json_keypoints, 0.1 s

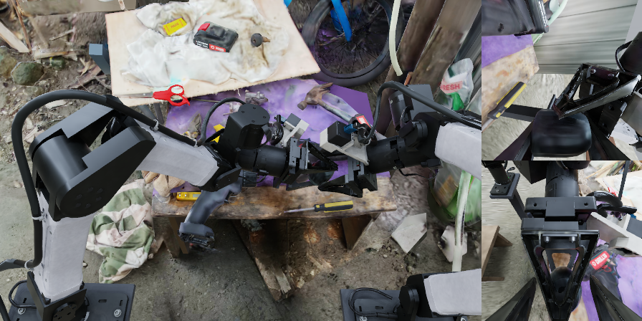R 248 -159 135, 12 79 -61, 99 -9 8, 69. L 245 -160 128, -8 -97 -22, -9 -21 97, 54. Camera -117 -5 703, 56 1 -83, 2 -100 0
{"right": {"points": [233.5, -253.7, 207.4, 203.3, -155.4, 131.2, 291.8, -163.4, 137.9]}, "left": {"points": [255.1, -43.5, 154.2, 241.7, -168.0, 163.6, 248.3, -152.2, 91.7]}}

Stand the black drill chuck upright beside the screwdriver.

{"right": {"points": [233.3, -251.2, 206.3, 204.1, -153.4, 128.7, 293.6, -162.8, 135.5]}, "left": {"points": [255.1, -43.4, 154.0, 242.1, -166.8, 158.4, 247.9, -153.4, 96.9]}}
